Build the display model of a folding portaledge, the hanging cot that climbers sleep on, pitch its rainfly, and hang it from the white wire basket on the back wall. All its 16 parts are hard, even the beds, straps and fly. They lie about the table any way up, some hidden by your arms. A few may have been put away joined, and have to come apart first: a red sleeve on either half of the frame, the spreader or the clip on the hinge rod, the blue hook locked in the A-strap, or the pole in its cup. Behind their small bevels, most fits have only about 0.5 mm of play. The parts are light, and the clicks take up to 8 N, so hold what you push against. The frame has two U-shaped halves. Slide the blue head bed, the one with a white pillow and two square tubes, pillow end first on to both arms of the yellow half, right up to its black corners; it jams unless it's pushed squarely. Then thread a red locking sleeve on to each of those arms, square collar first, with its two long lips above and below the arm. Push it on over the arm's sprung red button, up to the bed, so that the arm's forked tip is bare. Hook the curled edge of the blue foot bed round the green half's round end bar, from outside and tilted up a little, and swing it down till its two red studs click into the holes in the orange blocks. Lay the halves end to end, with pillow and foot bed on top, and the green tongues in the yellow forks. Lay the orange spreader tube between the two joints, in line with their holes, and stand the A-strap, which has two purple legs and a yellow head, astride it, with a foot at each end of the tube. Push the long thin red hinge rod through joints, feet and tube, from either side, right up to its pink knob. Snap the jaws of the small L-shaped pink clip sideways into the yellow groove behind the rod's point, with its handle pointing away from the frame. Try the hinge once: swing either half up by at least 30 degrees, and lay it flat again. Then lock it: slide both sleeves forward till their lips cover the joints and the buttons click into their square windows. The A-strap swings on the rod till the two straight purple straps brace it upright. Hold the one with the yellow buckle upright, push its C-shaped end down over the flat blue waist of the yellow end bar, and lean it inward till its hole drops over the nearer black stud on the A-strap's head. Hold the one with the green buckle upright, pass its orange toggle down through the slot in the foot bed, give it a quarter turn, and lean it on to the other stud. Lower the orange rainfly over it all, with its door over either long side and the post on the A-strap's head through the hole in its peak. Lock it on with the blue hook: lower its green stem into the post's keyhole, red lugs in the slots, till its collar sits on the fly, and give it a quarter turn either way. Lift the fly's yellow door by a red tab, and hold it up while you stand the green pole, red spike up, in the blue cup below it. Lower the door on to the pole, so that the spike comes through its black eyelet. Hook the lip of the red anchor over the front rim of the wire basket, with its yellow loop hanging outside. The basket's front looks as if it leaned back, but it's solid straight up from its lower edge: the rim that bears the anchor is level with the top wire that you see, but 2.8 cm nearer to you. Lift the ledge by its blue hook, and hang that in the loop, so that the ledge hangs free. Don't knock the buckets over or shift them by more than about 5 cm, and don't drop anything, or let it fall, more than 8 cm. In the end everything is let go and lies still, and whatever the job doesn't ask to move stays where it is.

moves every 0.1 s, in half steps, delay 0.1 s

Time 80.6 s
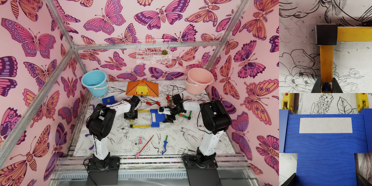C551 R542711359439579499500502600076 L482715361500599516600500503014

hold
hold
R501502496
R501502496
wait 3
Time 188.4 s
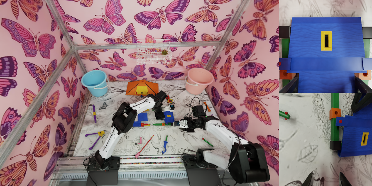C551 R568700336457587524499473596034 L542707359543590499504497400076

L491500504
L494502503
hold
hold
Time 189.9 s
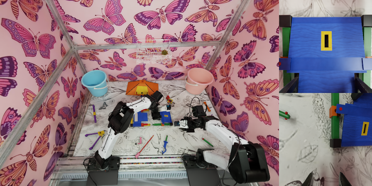C551 R568700336457587524499473596034 L537707359545589500503498400076

L500510502500502486490
L502508502500502486490
L502510502500502486490
L502510502500500486490
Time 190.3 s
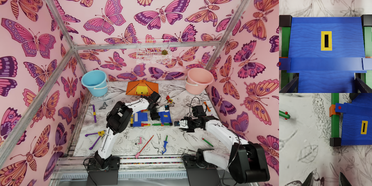C551 R568700336457587524499473596034 L536709359551586500503498400076

L498518498498500488490
L493528495496500489490
L491534494495498493490
L488538492493498497490
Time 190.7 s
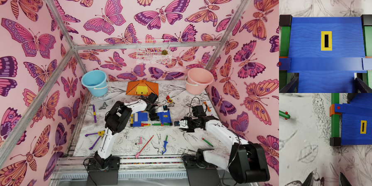C551 R568700336457587524499473596034 L535711359558582500502498400076

L488532492
L488530492495498505490
L488528492495498507490
L488526492495498507490
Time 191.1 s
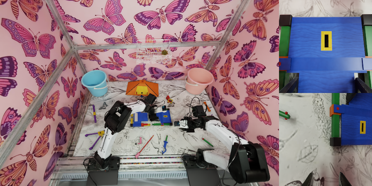C551 R568700336457587524499473596034 L535712359561579500502498400076

L490524492495498507490
L495514495496498503490
L502504502500498500490
L502502500500498498490
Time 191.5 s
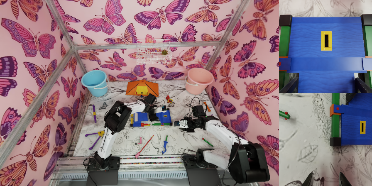C551 R568700336457587524499473596034 L535712359562579500502498400076

L504500499499500496490
hold
L504502499
hold
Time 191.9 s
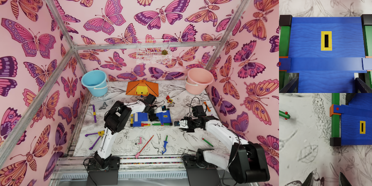C551 R568700336457587524499473596034 L535712359562578500502498400076

hold
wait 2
R471496497503492508500 L500498500
R440490496507486517500 L496496501500498500490
R426488495510482521500 L494496501
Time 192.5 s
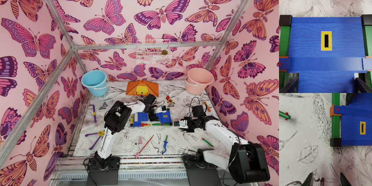C551 R566700335456587523498473596034 L535712359563578500502498400076

R412482497513482526500 L490496500
R413478503514484530500 L488496500
R416476505514486530500 L486496500500496502490
R439478509510492525500 L490496502
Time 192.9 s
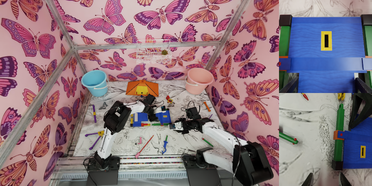C551 R555699333447582522490468594034 L535712359563578500502498400076

R447478510510494523500 L492498501
R450480507510494521500 L494496503
R450484503507492519500 L494496503
R454484504507492517500 L494496503
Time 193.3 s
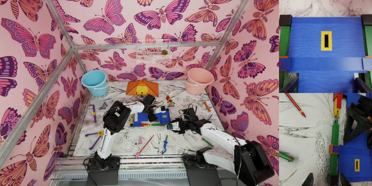C551 R548697333440576523489463592034 L534712359563578500502498400076

R460484505507492517500 L494496503
R466488504505494515500 L494496503
R467492500502494514500 L497496505
R467492500502494514500 L499496504
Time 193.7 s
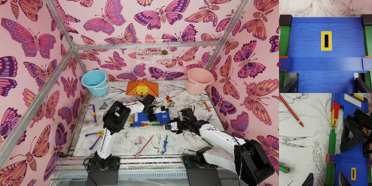C551 R544696334436573524489460591034 L534712359562578500503498400076

R467490500502492512500
R474492501502494512500
R480492502502496510500
R484492501501496508500
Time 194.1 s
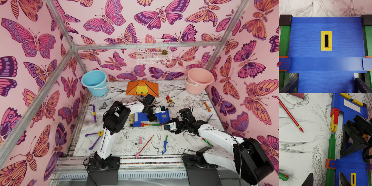C551 R542696334433571524488459590034 L533712359562578501504498400076

R486494499501496508500
R487496498501496506500
R487496498501496506500
R489496498501496506500
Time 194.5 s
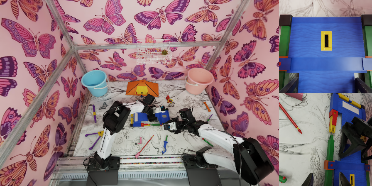C551 R541695334432570524488458590034 L533712359562578501504498400076

R494498499
hold
hold
hold
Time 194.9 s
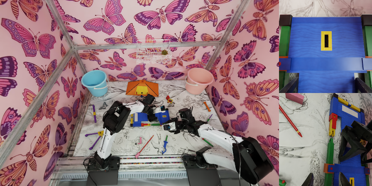C551 R540695334430568523488457590034 L533712359562579501504498400076

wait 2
L498498502
L492500501
L488500502
L486500500
L489500496
